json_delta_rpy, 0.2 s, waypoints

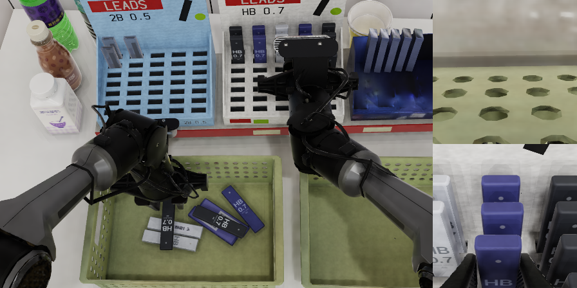R 526 -11 122, 89 6 -46, 7 -100 0, 19. L 313 194 24, -2 -2 -100, 9 -100 2, 31. Camera -3 -3 879, 44 14 -89, 10 -99 -10

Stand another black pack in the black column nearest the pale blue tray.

{"right": {"position": {"x": -0.1, "y": 0.0, "z": 0.0}, "grip": 0.08}, "left": {"position": {"x": 0.1, "y": 0.0, "z": -0.3}, "rotation": {"roll": 0.0, "pitch": -0.1, "yaw": 0.0}}}
